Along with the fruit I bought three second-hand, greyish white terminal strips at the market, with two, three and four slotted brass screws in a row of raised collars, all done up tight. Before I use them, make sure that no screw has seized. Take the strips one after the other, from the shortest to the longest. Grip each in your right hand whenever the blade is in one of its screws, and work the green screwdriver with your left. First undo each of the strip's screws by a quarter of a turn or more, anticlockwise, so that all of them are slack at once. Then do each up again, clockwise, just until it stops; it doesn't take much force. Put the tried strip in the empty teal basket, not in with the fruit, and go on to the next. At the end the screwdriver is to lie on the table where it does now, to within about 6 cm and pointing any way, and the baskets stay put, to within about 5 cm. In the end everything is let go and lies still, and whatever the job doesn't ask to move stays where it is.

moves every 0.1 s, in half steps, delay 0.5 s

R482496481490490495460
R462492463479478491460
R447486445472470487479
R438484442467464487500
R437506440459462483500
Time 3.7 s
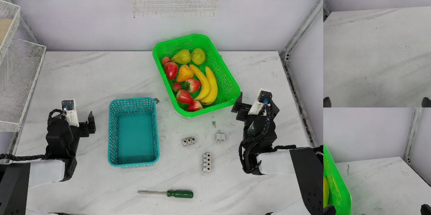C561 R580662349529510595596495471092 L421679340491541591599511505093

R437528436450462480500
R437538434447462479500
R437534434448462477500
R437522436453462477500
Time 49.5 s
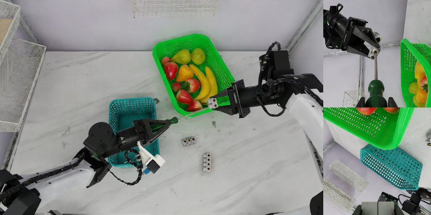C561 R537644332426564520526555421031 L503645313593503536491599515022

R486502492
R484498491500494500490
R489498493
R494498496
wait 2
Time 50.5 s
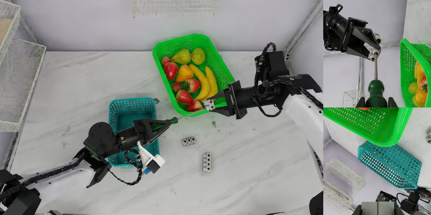C561 R535644331425564517528554421031 L503645313593503536491599514022

R502504499 L500500500374500449490
R503506501 L500500500354500442490
R504508499 L500502500344500439490
R504508499 L500504500337500437490
R505508496 L500504500335500436490
R505506496 L500504500335500436490
R505504496 L500504500335500436490
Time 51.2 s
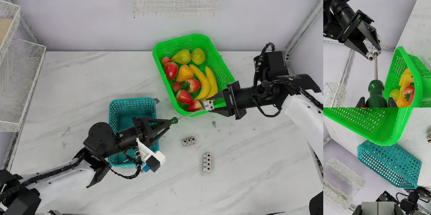C561 R534644330425564517529554421031 L503644313593503536509595469022

R505502496 L500504500335500436490
R505500496 L500504500378500454490
R504500499 L500504500422500469490
R504500500 L500504500458500486490
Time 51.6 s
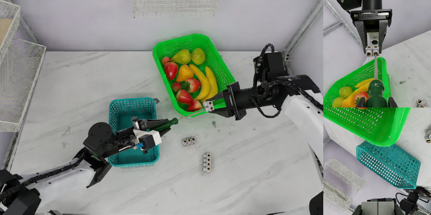C561 R534645330426565517529554421031 L503644313594501535532541414022

R505500502 L500504500478500493490
R518500508501504502490 L500504500488500496490
R526500512501508502490 L500504500493502498490
R531500514501510502490 L500504500
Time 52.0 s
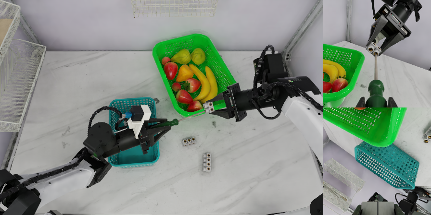C561 R535646329426565517529553421031 L503644313593500536535479409022

R533500513501510502490 L501504497
R526498512501508502490 L503504497
R522498509501506502490 L502504499
R522498509501506502490
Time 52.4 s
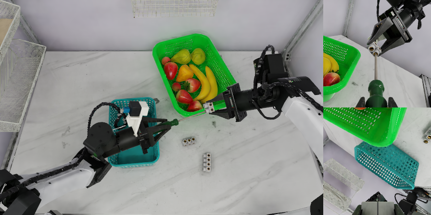C561 R536646329426565517529553421031 L503644313593500536534464413022

R518498508
R513498506
R508498503
R505498502
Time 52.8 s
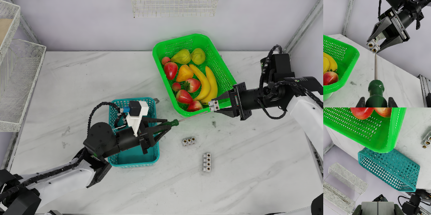C561 R539646331427565520525553419031 L503644313594500535533464413022

R505498502
R504500500489498500490 L500500500533498513490
R502500499477494496490 L500500500565498525490
R500502500466490494490 L498500501590498534490
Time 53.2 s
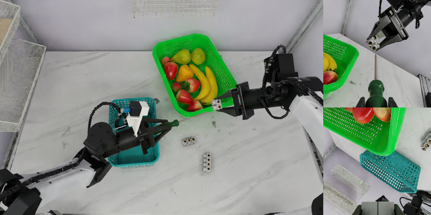C561 R541646332427565522524553419031 L503644313594501535533463413022

R499510498459488492490 L498500501603498540490
R501520485453488490490 L499500503610498542490
R502522476451486489490 L498500501613498545490
R502520471448486487490 L499500503583498533490
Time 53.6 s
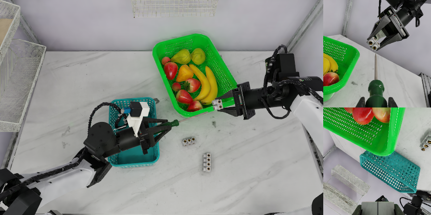C561 R542645332428566520524551418031 L503644313594501535534475409022

R502520471448486486490 L499500503550498520490
R501520470457490488490 L498500501525498510490
R500518466469492490490 L496500501512498504490
R500514466476494494490 L498500501
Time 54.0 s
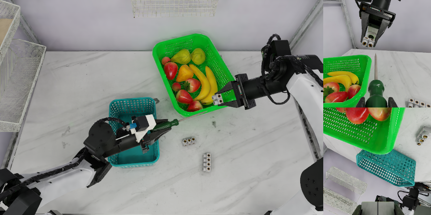C561 R542645335429570506530538412031 L503644313594501534533529410022

R499512475483496494490 L498500501
R498512484487496494490
R500512487489498493490
R498512490490498495490
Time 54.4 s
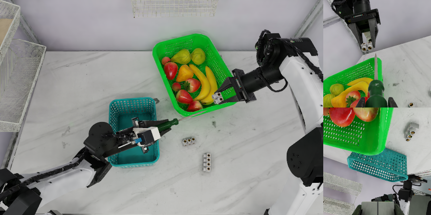C561 R542646335431572492535523409031 L503644313594502534529550418022

R500510494492500497490
R500506496
hold
hold
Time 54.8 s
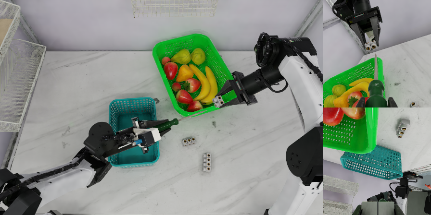C561 R542646333432572489536520409031 L503644313594502534529551419022

hold
hold
hold
L498504501
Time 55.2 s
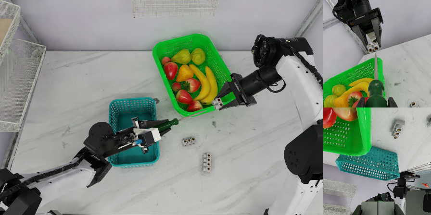C561 R542647332433573486537516409031 L503644313594502534529551419022

L498504501
R493500492 L498504501
R489502487 L499506498
R487502482 L499504498
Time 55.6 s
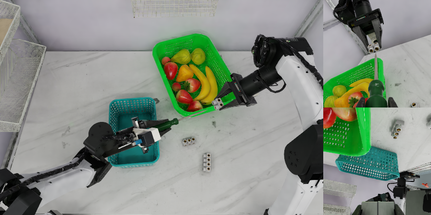C561 R542647332433573486537516408031 L503644313594501534529552419022

R488494485507500502490
R489484489510500503490
R490482491511500502490
R488486492509500501490
R490490491507502502490
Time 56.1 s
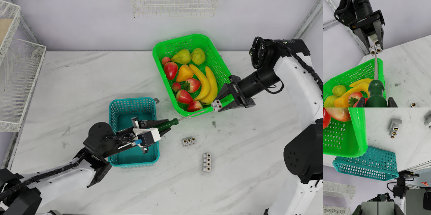C561 R541649331434573483537512408031 L503644313594501534529551419022

R494490496507502502490
R498490501508502503490
R499488503510500503490
R499488503508500503490
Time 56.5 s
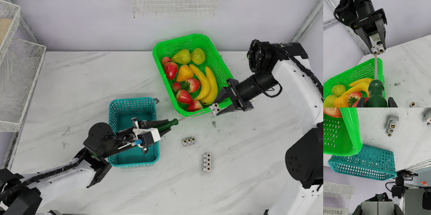C561 R540649328434573483538513408031 L503644313594501534529551419022

R499488503508500503490
R499488503507500502490
R498492501
R498496501
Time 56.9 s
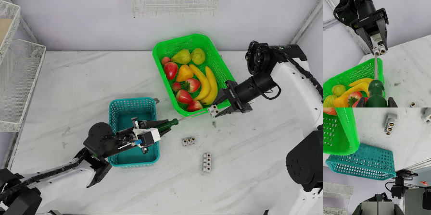C561 R539649327434573483537512408031 L503644313594501534529551419022

hold
hold
hold
R493500498
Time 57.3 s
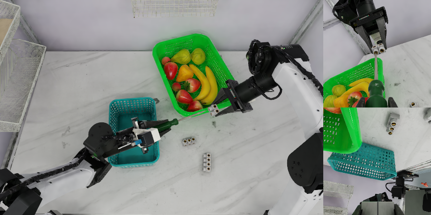C561 R539648327434573485537515409031 L503644313594501534529551419022

R487500494498496501490
R482500492
R481500490498494501490
R486500492
R492500497
R497500497
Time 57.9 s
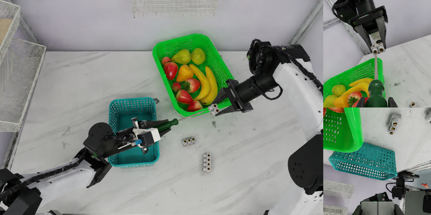C561 R539648327434574486537516409031 L503644313594501534529551419022

hold
hold
L500502500455500483490
R500502496 L500502500410500466490
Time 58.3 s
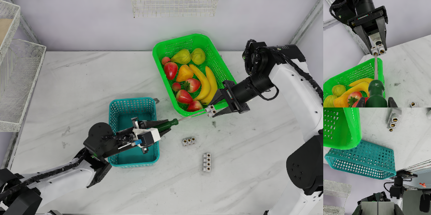C561 R536648326434573484540516410031 L503644313594501534529551419022

R500502494 L500502500373500452490
R501500491 L500502500355500444490
R502496493 L500500500345500441490
R502492493 L500498500342500438490
R502490493 L500498500339500437490
R503490492 L500498500337500437490
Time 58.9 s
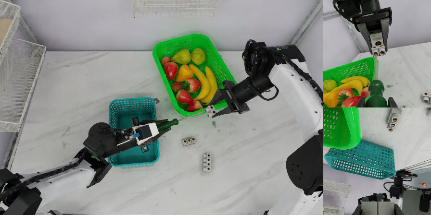C561 R536648326434573484540516410031 L503644313594501535533529410022

R502488495 L500498500337502437490
R502488495 L500498500339502437490
R503490497 L501498497382502453490
R503490497 L503496497427502470490
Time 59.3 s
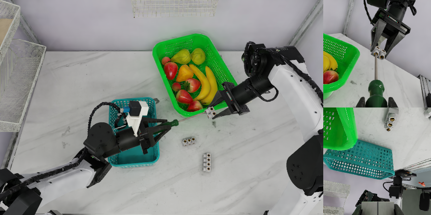C561 R536649325434573483540514409031 L503644313593500536532453418022

R503490497 L503496497464502484490
R503490497 L501496497484502491490
R503490497 L501494497494502496490
R501490497 L501494497
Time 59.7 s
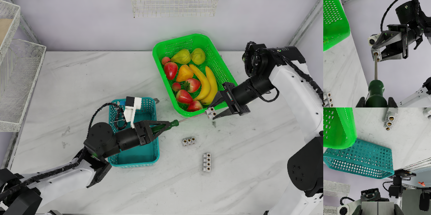C561 R536648324434573483540515409031 L503645314593501537510403476022

R501492497 L501494497
R501492497 L501496497
R501492497 L501496497
R500494500
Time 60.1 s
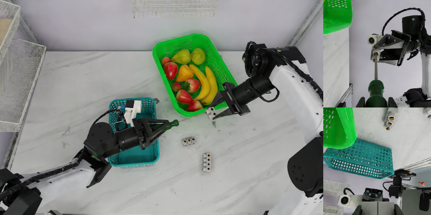C561 R536648324434573483540515409031 L502645314593501538501400500022

R500496500
hold
hold
hold
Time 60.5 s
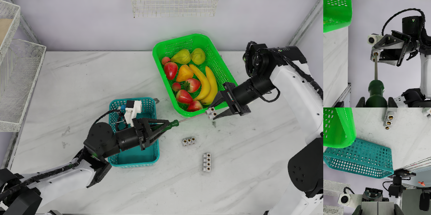C561 R536647324434573483540515409031 L503645313593500537500400500022

R499502503 L500500500546500519490
R499504503 L500500500589500537490
R500506504 L500500500625500549490
R498508505 L501502502643500557490
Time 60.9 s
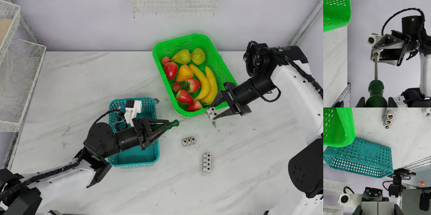C561 R537647324434573483540515409031 L503644313593500537500400500022

R498510507 L501502502653498560490
R497510510 L501504502656498563490
R496510512 L500506504659498564490
R497510514 L500506504661496565490
R495510515 L500506504661496565490
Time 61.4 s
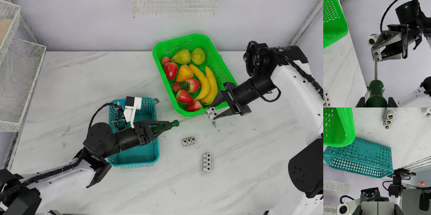C561 R537647324434573483540515409031 L503644313593499536514409461022

R496512517 L500506504661496565490
R495512515 L498508505659496564490
R493512515 L498508507659496564490
R495516515 L500510506612496548490
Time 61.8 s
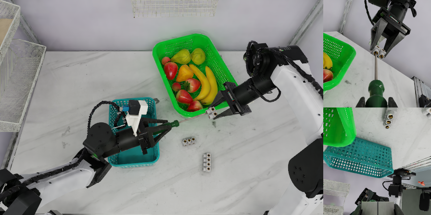C561 R537647324434573483540515409031 L503644312594499534532467411022

R497518514 L500510506567496530490
R509522518496504500490 L500512506525496514490
R519524521496508500490 L500512506502496506490
R524524523496510500490 L500512504492498501490
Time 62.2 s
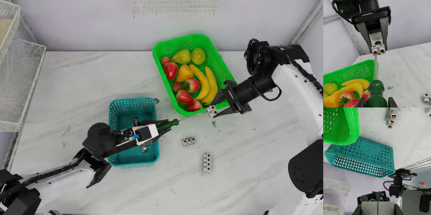C561 R536645325434573485540517410031 L503643312594500533529549418022

R526524524496510500490 L500512504487498500490
R526524522496510500490 L500512504485498499490
R520524520496508500490 L500510504484498497490
R520524518496508500490 L500506504483498496490
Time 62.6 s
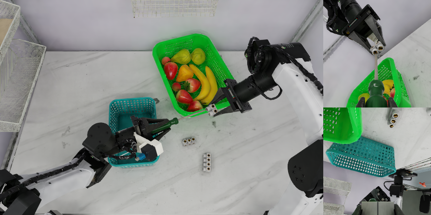C561 R537645325434573485540518410031 L503643312594500534520580443022

R515524518496506500490 L498504507485498495490
R512524515496504500490 L498504507488496496490
R508526514 L498504507489496498490
R505526513 L500504506491496499490
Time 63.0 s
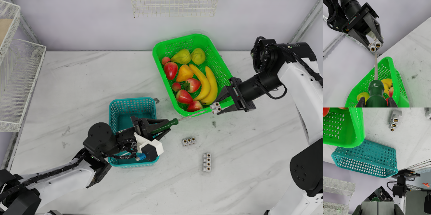C561 R540644327433573488535518408031 L503644312594502534520579441022

R505526513 L500504504491498499490
R505526513 L500502504493498498490
R505526513
R504526511503502501490 L500498504457498482490
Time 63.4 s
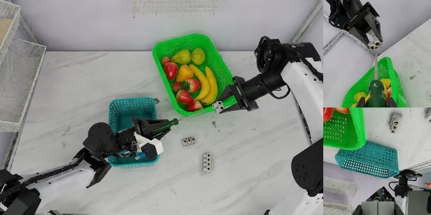C561 R542644328432573490534518408031 L503644312594502534520577439022

R504522509512502504490 L499498503417498467490
R502516506520500507490 L501498502384500454490
R500500504527500509490 L501498502367500448490
R498486507536500510490 L501498502359500444490
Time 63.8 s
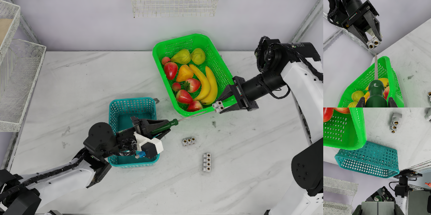C561 R542645328432573489533517407031 L503645312594503534521574437022

R498482507537500512490 L501498502354500442490
R498486507529500508490 L501498502395500459490
R497488510521498505490 L501498502434500473490
R497492510514498503490 L500498500469500486490
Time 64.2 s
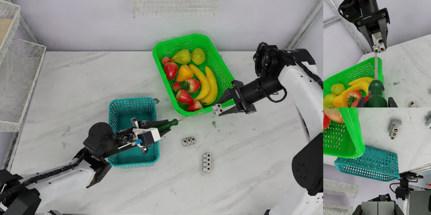C561 R543650329431572491532520407031 L503645313594502535532534412022

R497492503510498503490 L500498500487500494490
R498494501507500502490 L501498502
R498494501507500502490
R497494499506500500490
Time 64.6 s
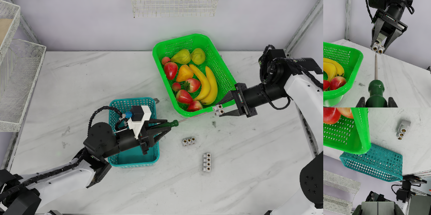C561 R543649329428569499531531410031 L503645313594501535534473410022

R499492498
R499494498
hold
hold
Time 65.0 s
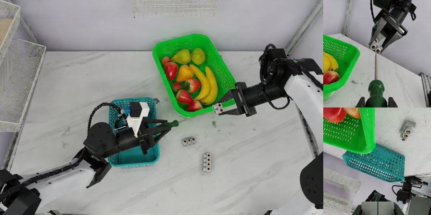C561 R542649329427569501531533411031 L503645313594501535533466412022

hold
hold
hold
R492502501
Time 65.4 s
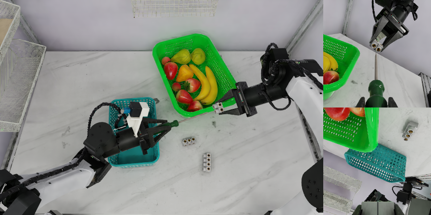C561 R542648329427568503531536412031 L503645313594501535533466412022

R485502501
R481502501
R478500500
R481500501
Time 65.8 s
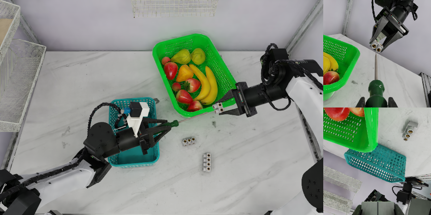C561 R542648329427568502531536412031 L503644313594501535533467412022

R484498502
R484496502
R487496500
R492496501
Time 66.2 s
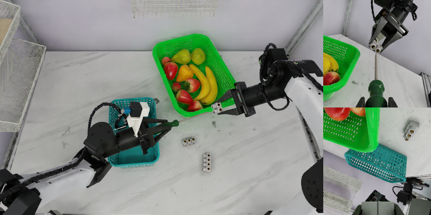C561 R541648329427568502531536412031 L503645313594501535533467412022

R496498501
hold
hold
hold
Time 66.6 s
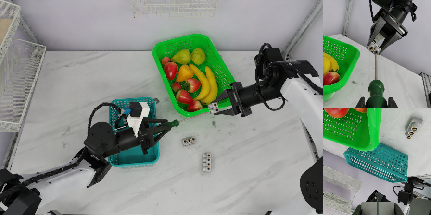C561 R538648329427568502531536412031 L503645313594501535533467412022

hold
hold
hold
hold
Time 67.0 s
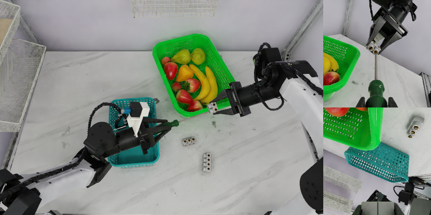C561 R538648329427568502530536412031 L503645313594501535533467412022

hold
hold
R497502497500498500490
R490502495500496500490
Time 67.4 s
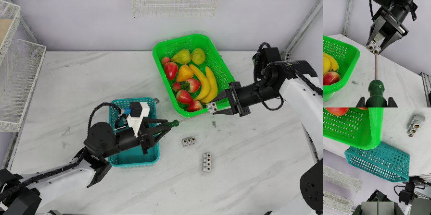C561 R537648329427568502530535411031 L503645313594501535533467412022

R485500493
R485500493500494500490
R492500495
hold
hold
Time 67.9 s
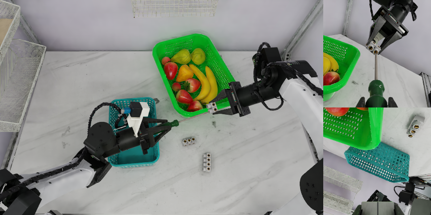C561 R537648329427568502531535412031 L503645313594501535533467412022

hold
R501500502 L499500498545500517490
R500500504 L500500500588500535490
R498500507 L500500500625500549490
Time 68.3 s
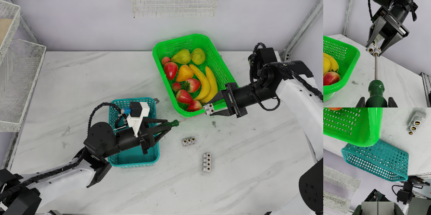C561 R535648328427568501532535412031 L503644313594501535533467412022

R499500509 L500500500645500556490
R497498510 L498500501655500559490
R498498511 L499500503660498562490
R497498510 L499502503661498563490
R497500510 L499502503663498563490
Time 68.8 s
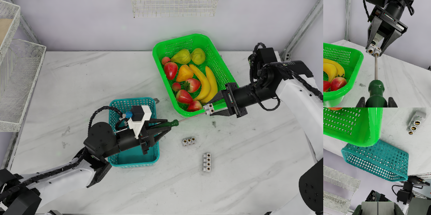C561 R535648328427568501532535412031 L503644313594501534534498406022

R497502508 L499504503661498563490
R498502505 L499504503661498563490
R499504503493500498490 L500504500634498554490
R498506501493500498490 L499504503608498543490
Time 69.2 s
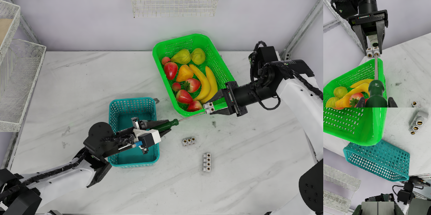C561 R535646329427568502532537413031 L503644312594502533523571433022

R499510503493500498490 L499504503568498528490
R501512502493500498490 L499502503538498516490
R512510508493504498490 L498502501513498506490
R521510511494508500490 L498500501500498500490
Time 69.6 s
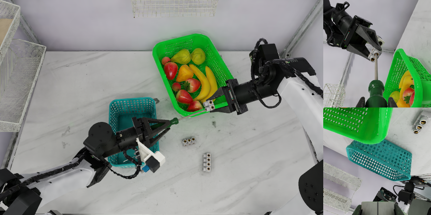C561 R535645330427568503532538414031 L503644312594502534500600494022

R526510514494508500490 L498500501493498498490
R527510515494510500490 L498500501490498497490
R527510515496510500490 L498502501488498496490
R523508515496508500490 L498502501486498497490
